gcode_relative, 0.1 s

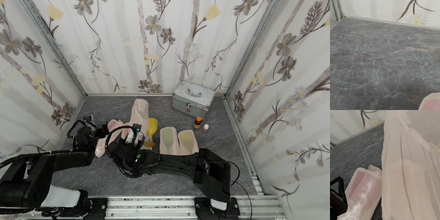R 276 114 191, 88 25 -40, 3 -87 -49, 4. L 387 326 116, 93 17 -34, 19 -98 4, 94. Camera -55 -62 797, 63 -1 -78, -1 -100 0

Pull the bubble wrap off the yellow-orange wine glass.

T1 G91 G1 X0.2 Y0.5 Z21.5 A-1.0 B-0.3 C-0.1 S0.0
